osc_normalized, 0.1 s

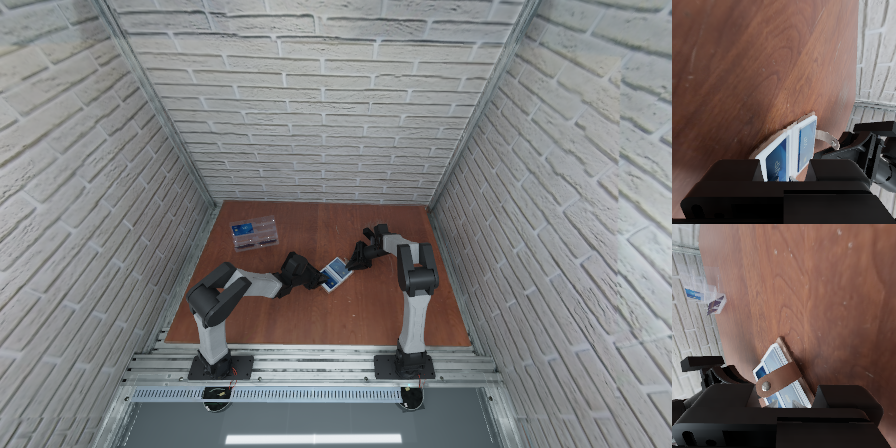R 362 -133 36, 6 77 -63, -7 -63 -77, 19. L 313 -36 30, 52 -57 -64, 43 -47 77, 13. Camera -118 -52 935, 62 -2 -78, -1 -100 2

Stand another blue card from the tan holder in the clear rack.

[0.000, 0.000, 0.000, 0.000, 0.000, 0.000, 0.47, -0.008, 0.007, 0.006, 0.000, 0.000, 0.000, 0.62]
